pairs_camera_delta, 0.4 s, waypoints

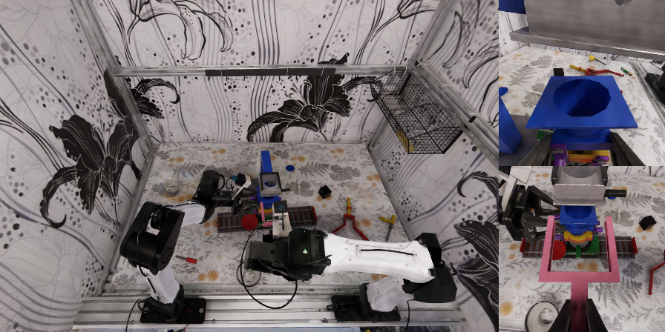R 83 192 679, -4 -11 99, 100 -7 3, 15. L 25 119 854, 97 5 23, 14 67 -73, 54. Camera 897, -1 -64 -77

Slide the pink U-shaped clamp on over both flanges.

R: position x=+0 y=-1 z=+0 rotation rx=-0.6 ry=+0.1 rz=+0.6 grip=-15 | L: position x=+4 y=-28 z=-31 rotation rx=+7.7 ry=+3.9 rz=-0.8 grip=-40
